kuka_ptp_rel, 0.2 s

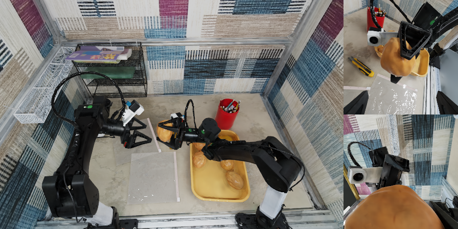R joints 40 104 56 60 -46 106, 289 98 266, 5 99 13, -13 14 -98, 79. L joints 1 87 85 -81 63 57, 275 158 285, 7 -89 -45, -89 -26 37, 94. Camera -133 73 885, 64 -3 -77, -4 -100 0

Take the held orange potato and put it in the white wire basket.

R: PTP_REL {A1 0.07, A2 0.26, A3 0.07, A4 0.55, A5 0.16, A6 0.11}
R: GRIP(38.0)
L: PTP_REL {A1 0.01, A2 0.04, A3 -0.15, A4 -0.09, A5 0.22, A6 0.09}
